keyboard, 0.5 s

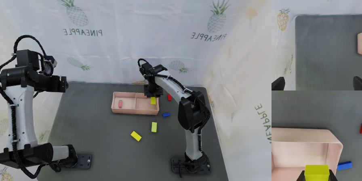R 114 827 468, 7 100 6, 100 -7 1, 28. L -353 619 405, 3 89 46, 100 -1 -5, 93. Camera 926, 1 85 52, 100 -2 0

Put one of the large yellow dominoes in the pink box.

R> d1 f32 s8 k2 l1 x28
